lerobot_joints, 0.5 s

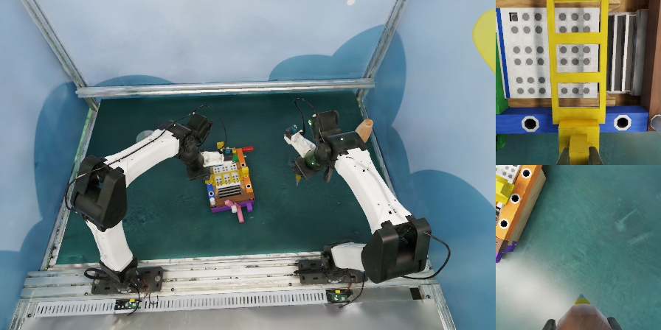R joints 12 71 64 -59 -10 -21, 271 -222 189, 35 24 -91, 57 -82 0, 33. L joints -33 106 83 -58 11 46, 300 72 107, 3 -24 -97, -98 -18 1, 12. Camera -196 -40 946, 54 -3 -84, -5 -100 0
{"right_j1.pos": 11.8, "right_j2.pos": 71.4, "right_j3.pos": 64.3, "right_j4.pos": -59.5, "right_j5.pos": -9.7, "right_j6.pos": -21.4, "right_grip.pos": 37, "left_j1.pos": -33.0, "left_j2.pos": 105.7, "left_j3.pos": 82.6, "left_j4.pos": -57.5, "left_j5.pos": 11.1, "left_j6.pos": 45.8, "left_grip.pos": 13}

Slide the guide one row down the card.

{"right_j1.pos": 11.8, "right_j2.pos": 71.4, "right_j3.pos": 64.3, "right_j4.pos": -59.5, "right_j5.pos": -9.7, "right_j6.pos": -21.4, "right_grip.pos": 25, "left_j1.pos": -32.8, "left_j2.pos": 105.3, "left_j3.pos": 81.9, "left_j4.pos": -56.0, "left_j5.pos": 11.7, "left_j6.pos": 46.4, "left_grip.pos": 0}
